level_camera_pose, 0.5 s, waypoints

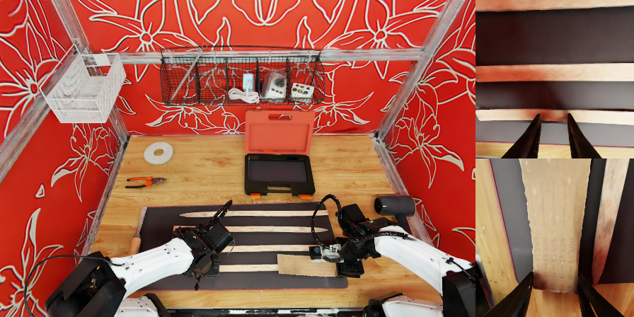R 300 853 286, -15 99 0, 5 1 100, 57. L -114 855 279, -4 98 17, 100 4 0, 37. Camera 875, -1 76 65, 100 1 0
R575713321485599500505501600057 L472714320496598517600504500037

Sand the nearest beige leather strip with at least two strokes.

R590714321484599499500501600042 L473716321498598519600502500037
